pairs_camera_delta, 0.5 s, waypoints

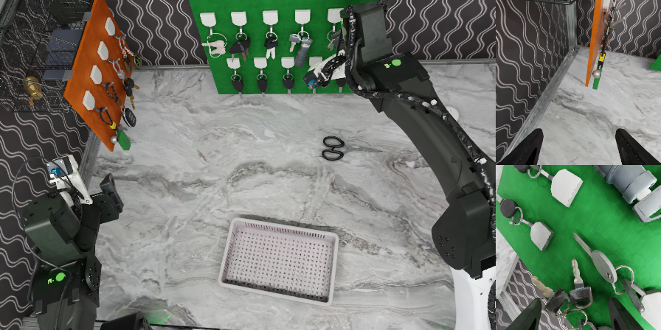R 218 -250 789, 12 -52 85, -56 -74 -38, 61. L -303 37 755, -17 -57 81, 96 -27 1, 68. Camera 868, -11 -45 -89

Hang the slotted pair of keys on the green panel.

R: position x=-3 y=+14 z=-23 rotation rx=+0.2 ry=+0.1 rz=+0.1 | L: position x=+0 y=+0 z=+0 rotation rx=-0.1 ry=+0.0 rz=-0.1 grip=-1
